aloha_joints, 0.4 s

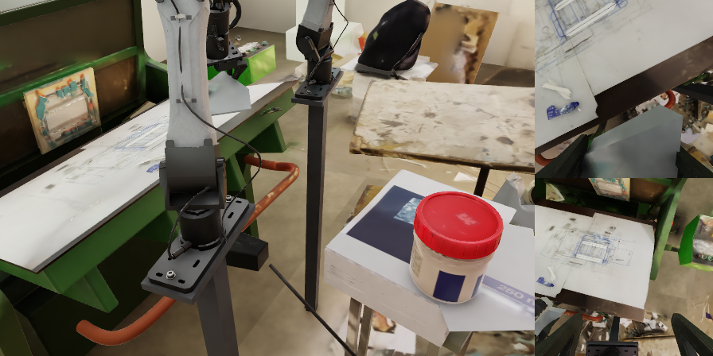R joints -12 77 98 -83 -5 -12, 279 -352 416, 48 0 -88, 2 -100 1, 92. L joints -68 116 90 -50 -7 -28, 182 -91 176, 21 -17 -96, -63 -77 0, 77. Camera -283 706 559, 33 -75 -58, -93 -37 -4
[-1.194, 2.022, 1.562, -0.870, -0.129, -0.492, 0.83, -0.207, 1.349, 1.711, -1.449, -0.094, -0.209, 1.00]

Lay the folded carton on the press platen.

[-1.068, 2.150, 1.658, -0.904, -0.173, -0.556, 0.63, -0.207, 1.349, 1.711, -1.449, -0.094, -0.209, 1.00]
